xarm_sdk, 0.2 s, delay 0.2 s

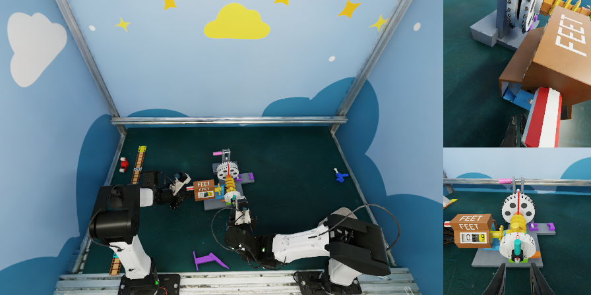R 235 4 126, 95 14 -27, 14 -99 -2, 29. L 334 192 35, 33 -77 -54, -85 -49 19, 3. Camera -112 78 906, 63 -3 -78, -2 -100 2
right.set_servo_cartesian([235.1, 3.8, 126.5, -175.2, -74.2, 3.7])
right.set_gripper_position(271)
left.set_servo_cartesian([333.6, 192.4, 35.2, 161.1, -55.3, -44.0])
left.set_gripper_position(28)

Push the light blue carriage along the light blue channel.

right.set_servo_cartesian([235.3, 3.6, 126.4, -175.5, -74.2, 4.0])
right.set_gripper_position(275)
left.set_servo_cartesian([335.0, 185.9, 33.4, 160.1, -54.8, -43.4])
left.set_gripper_position(21)
